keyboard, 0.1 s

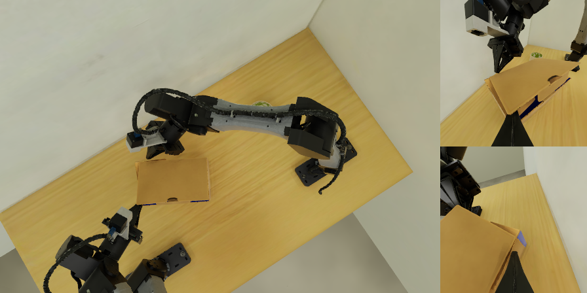R -192 793 69, -63 54 -56, -52 24 82, 0. L -208 770 -59, 44 32 84, 89 0 -46, 0. Camera 949, 0 99 12, 100 0 0

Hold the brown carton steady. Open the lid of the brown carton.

R> k1 L> a2 r7 w6 k2 q1 l3
